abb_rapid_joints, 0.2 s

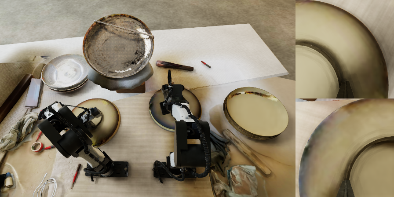R joints 0 81 40 -19 -10 -15, 323 -131 56, 50 17 -85, 31 -95 -1, 0. L joints 47 92 51 -65 30 109, 195 247 56, 21 -51 -83, -86 -51 9, 0. Camera -142 -46 858, 54 2 -84, 2 -100 -1
T_ROB_R: MoveAbsJ [0.2,80.6,39.7,-18.6,-10.0,-15.0], vmax, fine, tool0;
T_ROB_R: g_MoveTo 0.0;
T_ROB_L: MoveAbsJ [47.4,91.7,51.3,-64.9,30.2,108.9], vmax, fine, tool0;
T_ROB_L: g_MoveTo 0.0;

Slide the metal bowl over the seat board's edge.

T_ROB_R: MoveAbsJ [-2.9,81.3,42.3,-19.3,-7.0,-18.2], vmax, fine, tool0;
T_ROB_L: MoveAbsJ [46.2,94.5,56.5,-53.9,32.1,106.1], vmax, fine, tool0;
